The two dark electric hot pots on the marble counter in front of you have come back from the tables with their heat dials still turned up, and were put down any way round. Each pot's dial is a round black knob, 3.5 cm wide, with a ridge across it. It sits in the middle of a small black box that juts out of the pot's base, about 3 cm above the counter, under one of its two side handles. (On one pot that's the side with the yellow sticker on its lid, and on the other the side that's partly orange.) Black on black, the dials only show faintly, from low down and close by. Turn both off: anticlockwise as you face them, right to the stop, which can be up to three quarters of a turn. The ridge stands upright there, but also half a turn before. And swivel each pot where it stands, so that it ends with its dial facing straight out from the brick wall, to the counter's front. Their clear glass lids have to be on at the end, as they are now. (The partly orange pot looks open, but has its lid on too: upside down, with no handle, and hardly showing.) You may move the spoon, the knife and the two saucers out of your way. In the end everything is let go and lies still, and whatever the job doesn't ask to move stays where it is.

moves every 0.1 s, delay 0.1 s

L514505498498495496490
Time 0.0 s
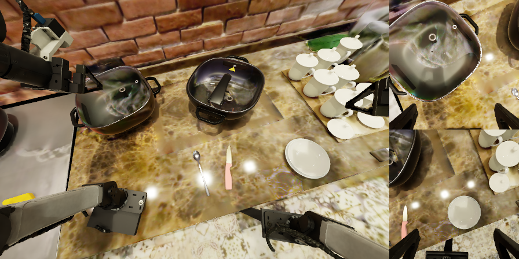C564 R597568292503589545599502488093 L423566315509587548599498484093

L528510497495490493490
L530511496495488492495
L531512496494483492491
L531512497494479491491
L526510498495480493495
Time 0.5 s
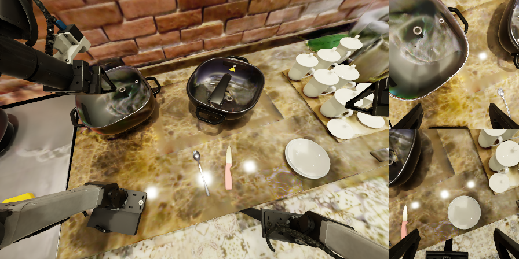C564 R597568292503589545599502488093 L435570314512589543599490492078

L528512498495479492490
L530514499494477493490
L529515499495478494495
L532516499495478494490
L531516498495477494490
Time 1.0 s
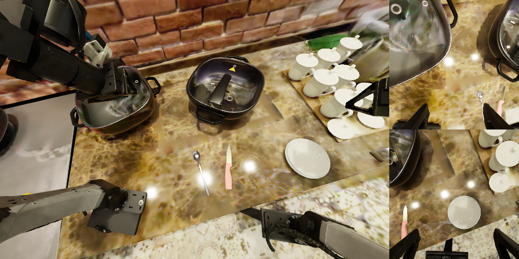C564 R597568292503589545599502488093 L450574311513591539598481510064

L532515498495477494494
L534517498495478494489
L534518498495477495489
L534518498495477495494
L535518499494477495490
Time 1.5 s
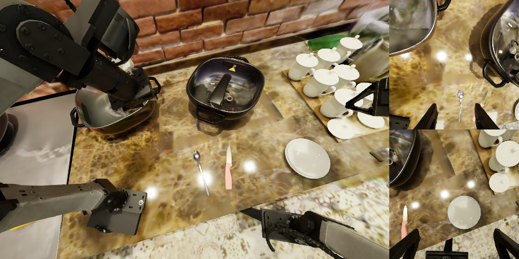C564 R597568292503589545599502488093 L464579309513592536593476529046

L535517500494476494490
L530513501496478494494
L532511501496477493500
L533511501495476492500
L527509502496480493500
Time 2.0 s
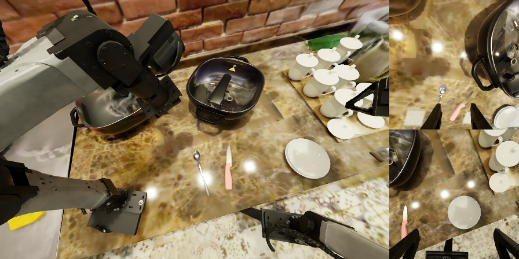C564 R597568292503589545599502488093 L481587308512595530580473553036

L528512501495479493500
L530513500493478491500
L524509500495483493500
L525511500494483493500
L522510500493483493500
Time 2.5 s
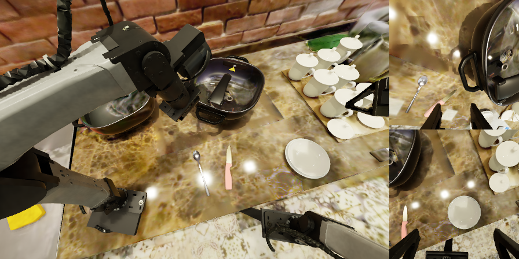C564 R597568292503589545599502488093 L493592308515595528564470571036

L523510500493484493500
L520512499493486494500
L516511498494488495500
L513509498495490496500
L510508499496492497500
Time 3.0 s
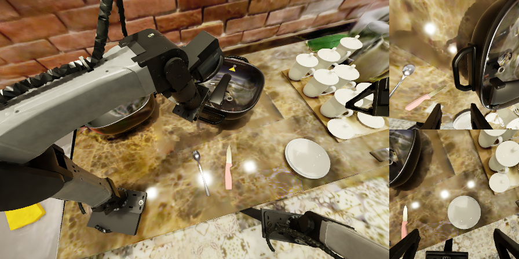C564 R597568292503589545599502488093 L501596309518595525549470582036

L509508499496494498500
L508508499496494499500
L508508498496495499500
L508508498497495499500
L506506498497496499500
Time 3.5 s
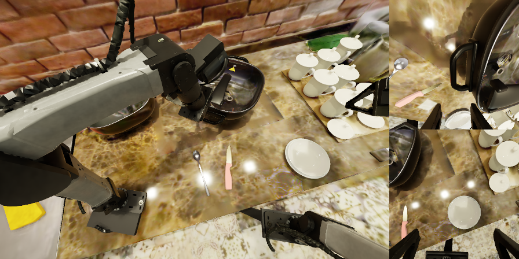C564 R597568292503589545599502488093 L504598310520595524541470586036

L503505497497497500500
L501505497497498501500
L499505497498499502500
L499505497
L499504497
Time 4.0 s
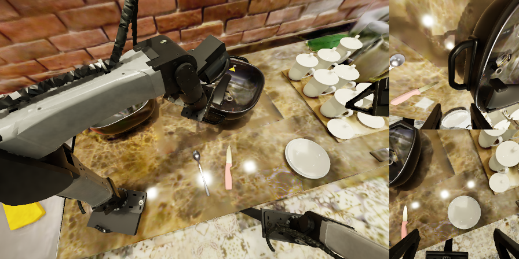C564 R597568292503589545599502488093 L505598310521595524538470587036

L499504497
L498503497
L498501498
L498499499
L498499499
